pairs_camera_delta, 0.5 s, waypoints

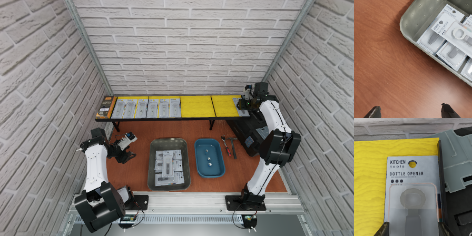R 417 -79 919, -6 1 100, 100 1 6, 52. L -253 182 780, 45 23 87, 64 59 -49, 59. Camera 886, 1 -63 -78

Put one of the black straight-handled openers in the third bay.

R: position x=+2 y=+0 z=+0 rotation rx=+0.2 ry=+0.9 rz=-0.4 grip=+15 | L: rotation rx=-0.3 ry=+0.0 rz=+0.0 grip=-1
